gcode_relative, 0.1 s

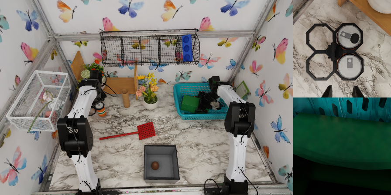R 510 -274 42, 22 37 -91, -95 27 -12, 90. L 467 349 163, 38 27 -89, 62 -78 3, 27. Camera -132 63 886, 65 -1 -76, -2 -100 -1

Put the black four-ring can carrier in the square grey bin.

T1 G91 G1 X0.0 Y0.0 Z0.0 A0.0 B0.0 C0.0 S88.8
T2 G91 G1 X1.5 Y2.3 Z-0.1 A0.3 B0.0 C0.2 S26.3
